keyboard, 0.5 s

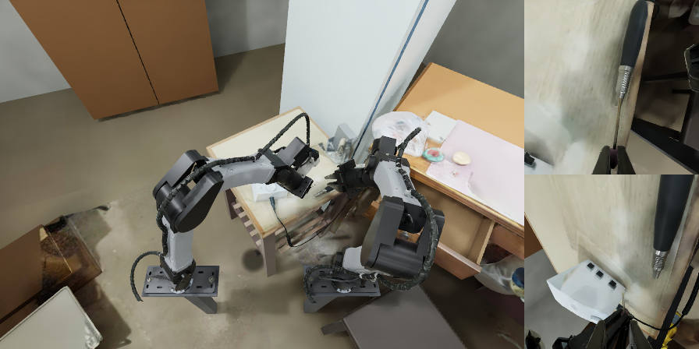R 216 728 448, -53 76 39, 33 60 -72, 19. L 144 765 434, 52 84 15, 68 -30 -67, 8. Camera 835, 1 84 54, 100 -1 0

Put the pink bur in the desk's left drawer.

R> x1 L> d5 f2 w11 k5 l3 x8
